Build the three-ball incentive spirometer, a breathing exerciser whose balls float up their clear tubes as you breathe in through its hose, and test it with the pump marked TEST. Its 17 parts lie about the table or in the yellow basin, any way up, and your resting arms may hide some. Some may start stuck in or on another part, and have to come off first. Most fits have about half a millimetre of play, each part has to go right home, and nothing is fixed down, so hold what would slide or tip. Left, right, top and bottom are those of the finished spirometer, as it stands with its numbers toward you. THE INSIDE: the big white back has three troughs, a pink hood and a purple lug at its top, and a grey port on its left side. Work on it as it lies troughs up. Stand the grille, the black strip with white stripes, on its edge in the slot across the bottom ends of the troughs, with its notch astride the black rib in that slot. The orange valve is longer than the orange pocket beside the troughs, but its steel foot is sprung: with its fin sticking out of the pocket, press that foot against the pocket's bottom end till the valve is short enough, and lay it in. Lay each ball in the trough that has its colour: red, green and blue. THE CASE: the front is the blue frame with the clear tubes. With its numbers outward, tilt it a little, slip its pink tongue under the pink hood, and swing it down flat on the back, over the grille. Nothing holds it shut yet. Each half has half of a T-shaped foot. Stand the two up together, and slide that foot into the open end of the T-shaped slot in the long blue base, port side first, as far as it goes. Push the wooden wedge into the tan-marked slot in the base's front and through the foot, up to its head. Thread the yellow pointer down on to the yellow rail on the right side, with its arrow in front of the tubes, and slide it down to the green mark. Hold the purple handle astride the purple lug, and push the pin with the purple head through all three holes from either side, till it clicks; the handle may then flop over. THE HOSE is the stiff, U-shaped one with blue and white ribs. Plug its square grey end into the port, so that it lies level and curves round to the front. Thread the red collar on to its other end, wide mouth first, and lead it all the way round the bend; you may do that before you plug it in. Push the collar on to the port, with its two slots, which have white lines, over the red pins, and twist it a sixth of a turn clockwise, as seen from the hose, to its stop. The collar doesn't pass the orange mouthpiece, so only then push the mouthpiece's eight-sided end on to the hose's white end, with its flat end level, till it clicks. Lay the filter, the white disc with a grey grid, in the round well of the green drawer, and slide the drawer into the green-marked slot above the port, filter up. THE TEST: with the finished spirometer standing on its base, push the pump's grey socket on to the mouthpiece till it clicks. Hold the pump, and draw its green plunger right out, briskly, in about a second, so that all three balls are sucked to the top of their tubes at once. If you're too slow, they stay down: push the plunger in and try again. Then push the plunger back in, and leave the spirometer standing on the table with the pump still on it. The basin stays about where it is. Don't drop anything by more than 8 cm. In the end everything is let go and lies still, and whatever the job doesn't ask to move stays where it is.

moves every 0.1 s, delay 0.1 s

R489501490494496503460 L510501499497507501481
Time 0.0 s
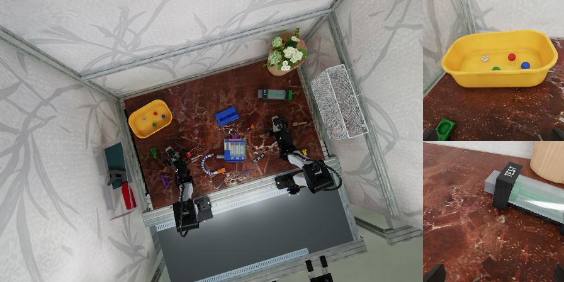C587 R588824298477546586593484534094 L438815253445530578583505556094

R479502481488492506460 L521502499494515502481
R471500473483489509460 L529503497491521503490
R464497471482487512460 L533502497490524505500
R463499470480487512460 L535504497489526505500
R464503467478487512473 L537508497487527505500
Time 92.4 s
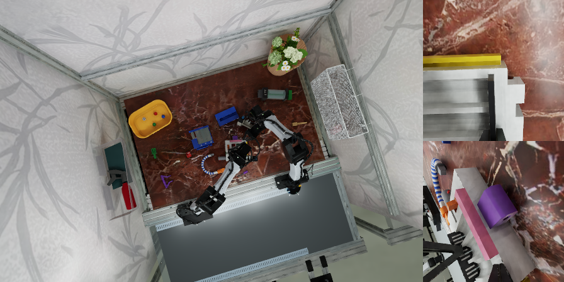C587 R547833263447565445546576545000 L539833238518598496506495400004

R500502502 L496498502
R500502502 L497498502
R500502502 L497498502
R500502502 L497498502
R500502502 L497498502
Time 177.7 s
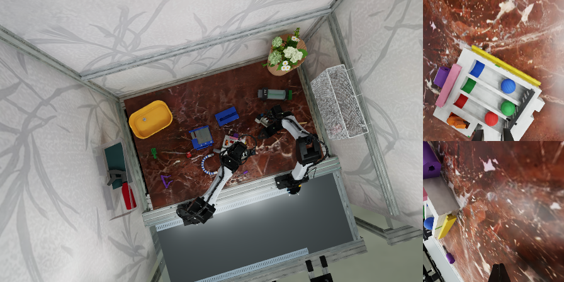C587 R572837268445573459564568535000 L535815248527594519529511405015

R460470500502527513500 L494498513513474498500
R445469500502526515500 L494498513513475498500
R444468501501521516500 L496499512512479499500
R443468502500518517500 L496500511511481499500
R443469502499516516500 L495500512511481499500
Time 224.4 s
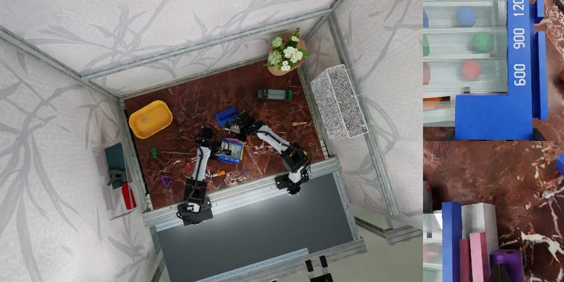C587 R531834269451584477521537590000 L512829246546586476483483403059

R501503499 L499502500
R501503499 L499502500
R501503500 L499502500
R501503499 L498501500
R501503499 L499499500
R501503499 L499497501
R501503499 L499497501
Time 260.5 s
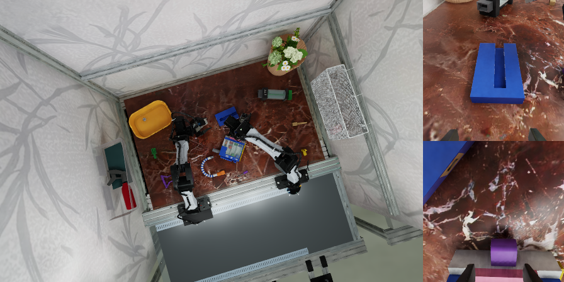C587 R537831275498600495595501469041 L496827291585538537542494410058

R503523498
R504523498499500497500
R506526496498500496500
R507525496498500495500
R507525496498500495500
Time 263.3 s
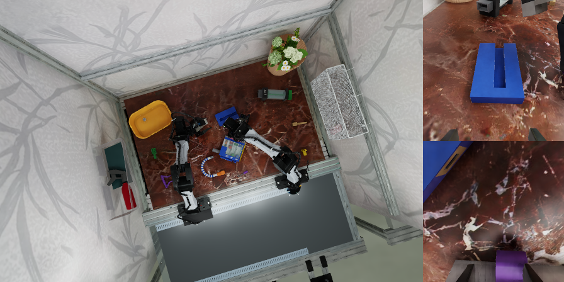C587 R536836275495600497595504470041 L496827291585538537542494410058

R500501501500500500475
R500501501500500500486
R500501500
hold
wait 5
R500499500500500500537
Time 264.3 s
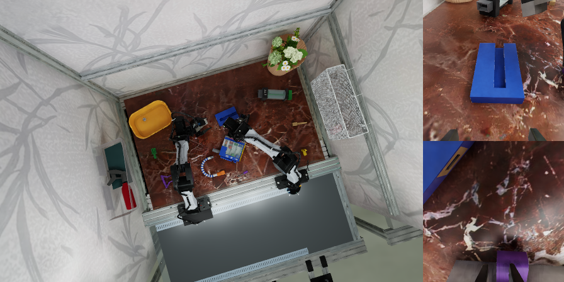C587 R536836275495600498595504470017 L496827291585538537542494410058

R500497500500500500537
R504497501499500499520
R510499500497501496500
R512499499496501495500
R512499499496500495500
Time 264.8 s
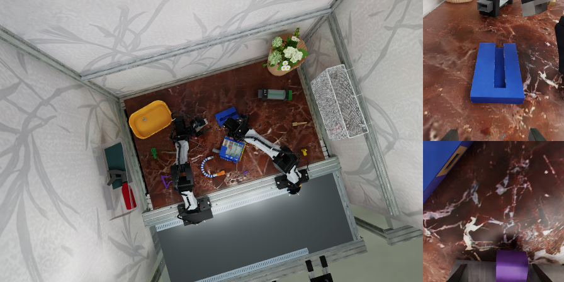C587 R536836275496600497595503470053 L496827291585538537542494410058

R509498500497500496500
R506497502
R504499503
R504501504
R503503504
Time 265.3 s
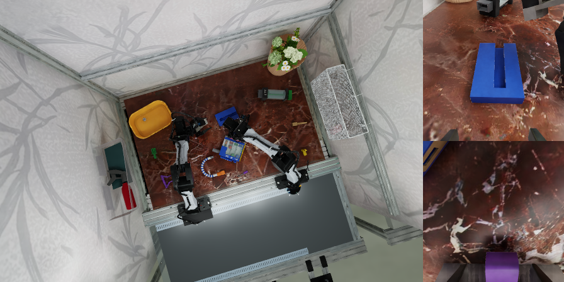C587 R538837274500600494595498470053 L496827291585538537542494410058

R503505504
R503506504
R503507504
R504508503
R505510503
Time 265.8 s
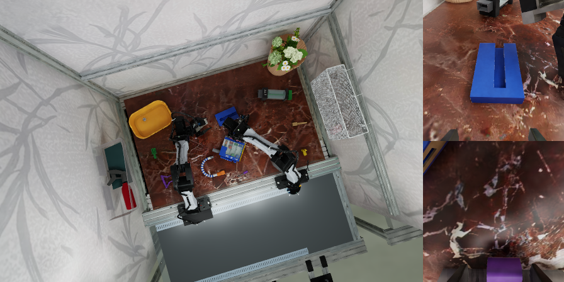C587 R537839274500600494595498470053 L496827291585538537542494410058

R505508503
R504505503
R504502503
R504501503
R505501502
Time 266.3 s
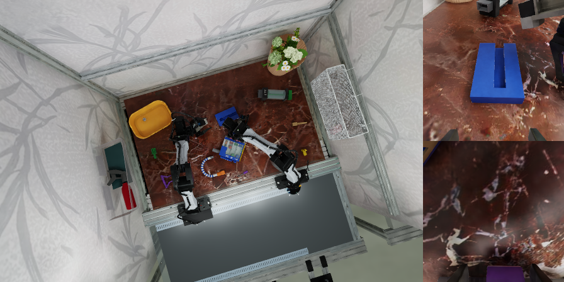C587 R537841274500600494595498470053 L496827291585538537542494410058

R505501502
R505501502
R503500502
hold
hold
hold
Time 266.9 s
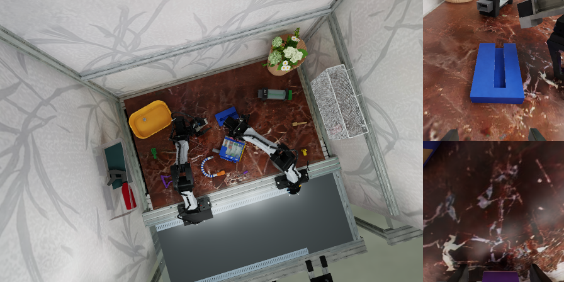C587 R538841275500600493595498470053 L496827291585538537542494410058

hold
R500499499500500500463
R501499499500500500463
R501499499500500500480
R500499499500500500489
R500499499500500500489
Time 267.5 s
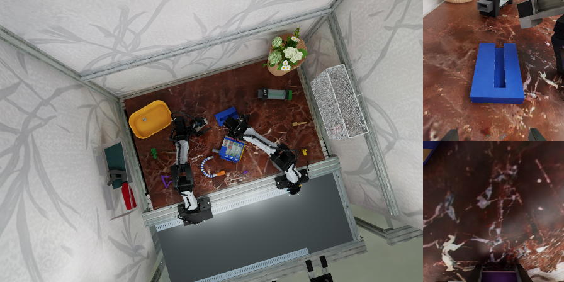C587 R539841275500600493595498470028 L496827291585538537542494410058

R500499499500500500489
hold
R497498505501495500490 L510508504500501499500
R493498510502489500490 L521517507501502499500
R489497514503484500490 L530526510
R486496518503481499490 L534536511498502499500
R485494518504480499490 L522532508497500500500
R485493518506480499490 L507521508497498501500
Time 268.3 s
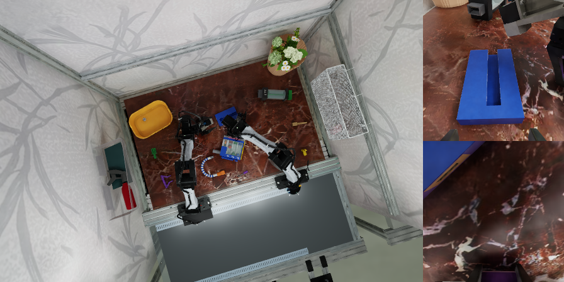C587 R536841277501600494598498482028 L505832293587536533538495407058

R486491516507479499490 L499509509499497501500
R485490515508479500490 L495506509500497501500
R488483512513483500490 L495506508499497501500
R491476507518488500490 L496507507499497501500
R493469503524492501490 L496507506499497501500
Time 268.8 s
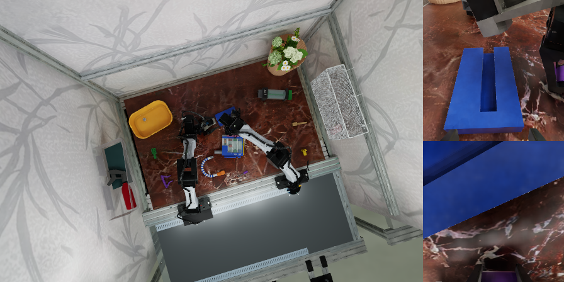C587 R532840281502600499600498501028 L507834293587536533537495407058

R495462502528494501490 L496507503
R495459501530496502490 L497505502
R495459501530498502490 L498501501
R496460499530500502490
R496461497529501502490
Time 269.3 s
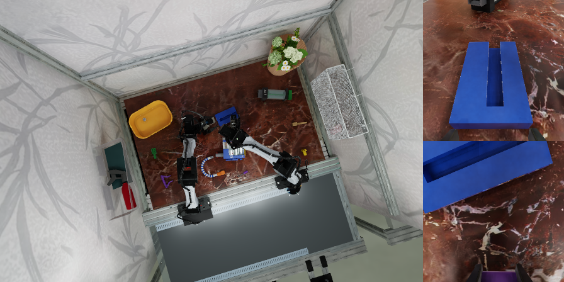C587 R532830277501596526600497508028 L506836294586538535540494408058

R497462494529502503490
R498463492529502503490
R499464490529502503490
R498465488528502503490
R499466486528502502490
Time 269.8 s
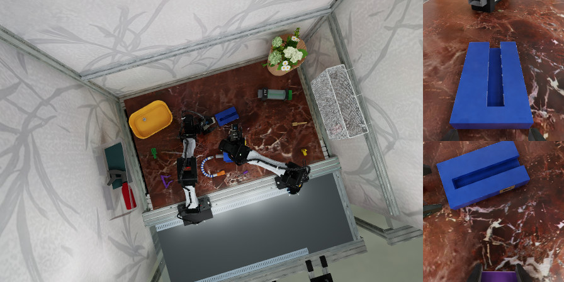C587 R532819272499584555600497507028 L506836294586538535540494408058

R500467484528503502490
R501465481528503503490
R502463478528503504490
R503460476529503504490
R503456475529503504490
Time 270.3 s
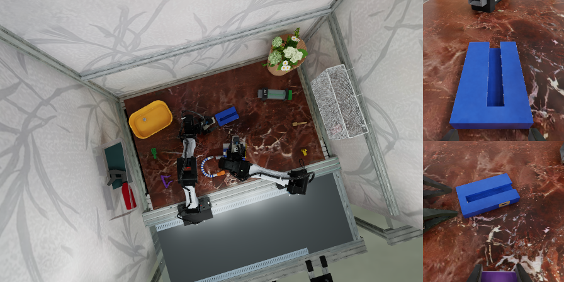C587 R532809264498563578600495507028 L506836294586538535540494408058

R509455494525501505490
R517453515522500506490
R517455526518501507490
R516453538518501507490
R510452542517500510490
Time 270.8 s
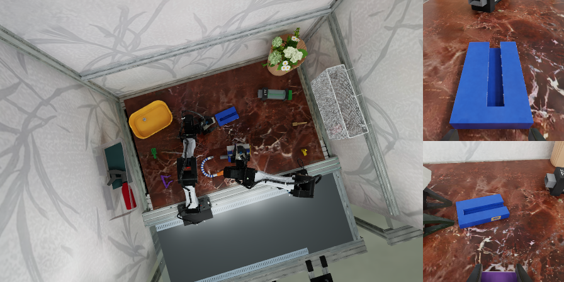C587 R537803262496546589599490510028 L506836294586538535540494408058

R509452545516498512490
R502452534514498513490
R498453533513496514490
R498455534513494515490
R503455540513493515490
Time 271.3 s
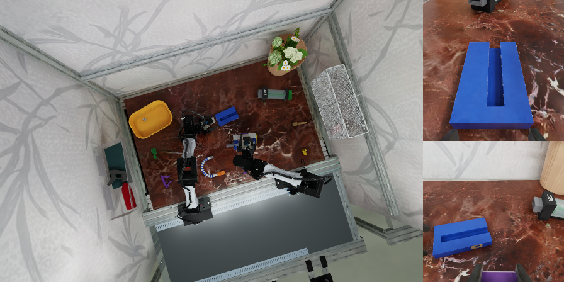C587 R545800275495538592599487511028 L506836294586538535540494408058

R501455533512496515490
R499452533514494516490
R498451534515493517490
R502452540516492517490
R501451533515495516490
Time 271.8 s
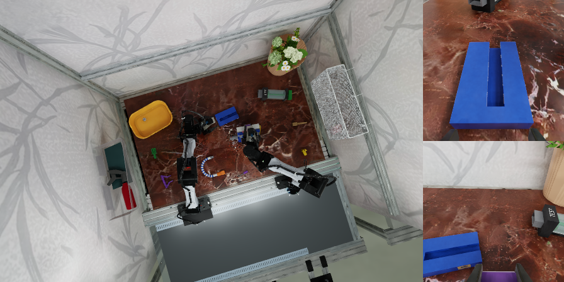C587 R550800288490535593598487515028 L506836294586538535540494408058

R499450533516493516490
R499453534516492516490
R501456540517490516490
R501459533516493514490
R499460532517492513490
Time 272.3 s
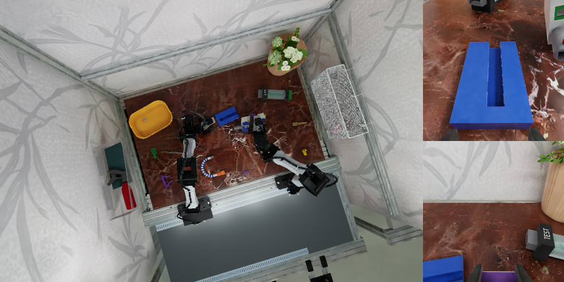C587 R558798302485529594598491518028 L506836294586538535540494408058

R498459533518491513490
R501457540519490514490
R502454533519493514490
R500455535520493512490
R497459537520491511490
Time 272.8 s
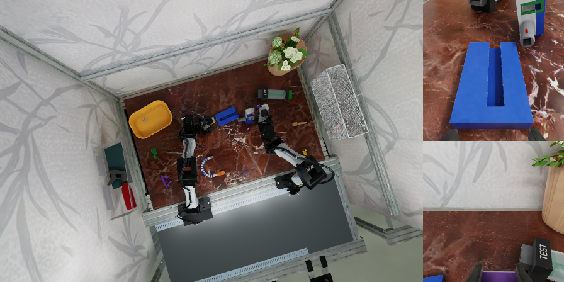C587 R563800313479525595597494523028 L506836294586538535540494408058

R499462541520491510490
R499462530518493509490
R488466514516495507490
R478470502514496506490
R475473500513497506490
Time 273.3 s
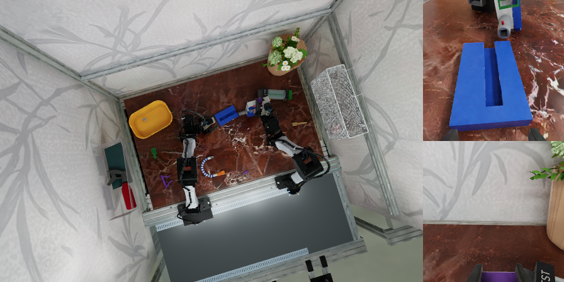C587 R565799322473517595596497528028 L506836294586538535540494408058

R477474500512497506490
R478477499510497506490
R480479499509497506490
R479480498508497506490
R478482498508497506490
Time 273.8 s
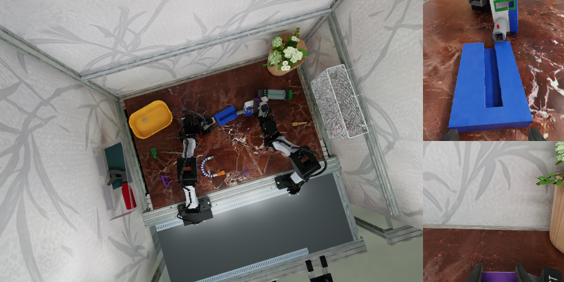C587 R561799322474512596596496527028 L506836294586538535540494408058

R477483497507497506490
R477485497507496505490
R478486497506496505490
R480486498505496505490
R482486499505495505490
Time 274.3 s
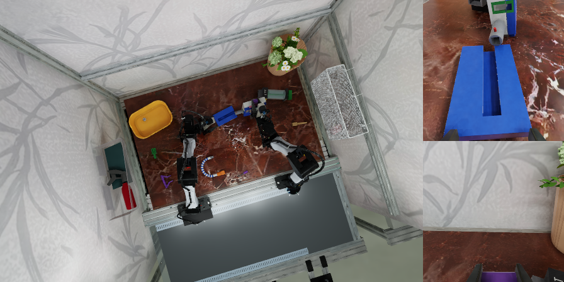C587 R559799321475510596597495526028 L506836294586537535540494408058

R482486499505495505490
R482486499505495505490
R482486499505495505490
R484486498504495505490
R487487497504495505490 L502501499
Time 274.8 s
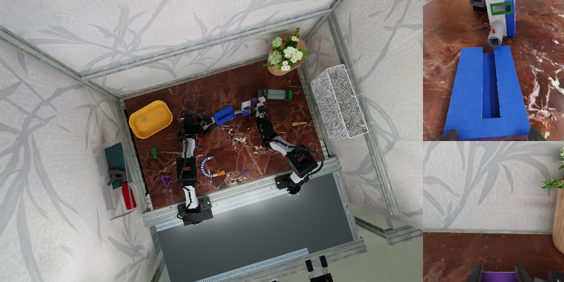C587 R557798321474509596596495526028 L506836295586537535540495409058

R492487498503497505490
R499487502503499504490
R503487504503501503490
R504487504503502503490
R505487504503502503490
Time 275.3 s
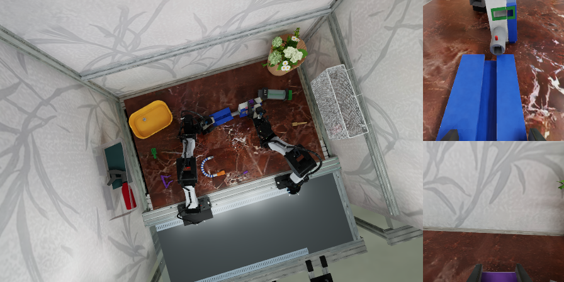C587 R553798320469509595595497531028 L506836295586537535540495409058

R505488504503502503490
R504488503503502503490
R503489502503501502490
R502490501503501502490
R503492500
R503494500
R503495500
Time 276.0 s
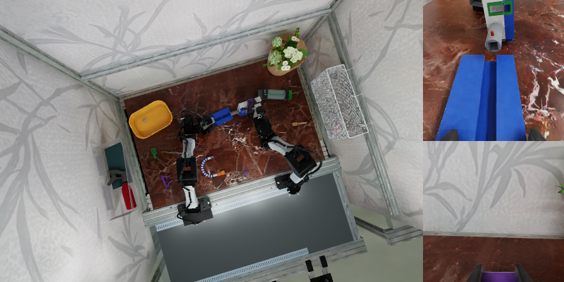C587 R553797320469506595595499531028 L506836295586537535540495409058

R503497500
R503498500
R502498500
R502499500
R502499500
R502499500
hold
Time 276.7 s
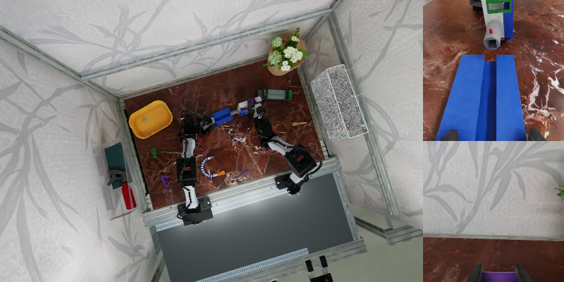C587 R553796320469505595595499531028 L506836295586537535540495409058

hold
hold
hold
hold
hold
R500502499
